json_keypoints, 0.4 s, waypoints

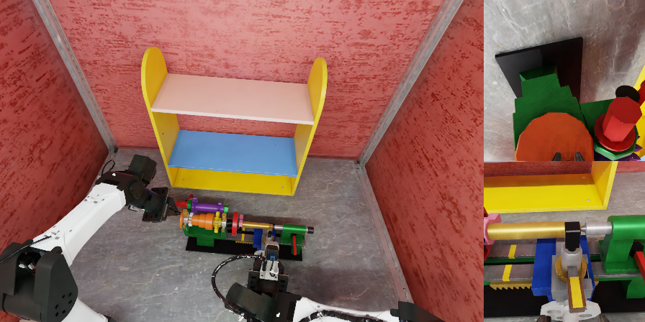R 217 -119 148, 92 -8 -38, -8 -100 1, 34. L 338 177 164, 20 -44 -88, 97 -7 25, 9. Camera -60 -33 882, 66 0 -75, 4 -100 3
{"right": {"points": [106.0, -109.7, 193.9, 218.7, -91.8, 147.8, 214.5, -145.9, 148.4]}, "left": {"points": [314.1, 229.6, 268.8, 352.0, 175.9, 167.3, 323.7, 177.8, 160.0]}}

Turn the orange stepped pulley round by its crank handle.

{"right": {"points": [106.0, -109.9, 194.0, 218.6, -92.0, 148.0, 214.4, -145.9, 148.5]}, "left": {"points": [313.7, 230.0, 267.0, 345.5, 176.1, 164.1, 326.1, 177.5, 159.4]}}
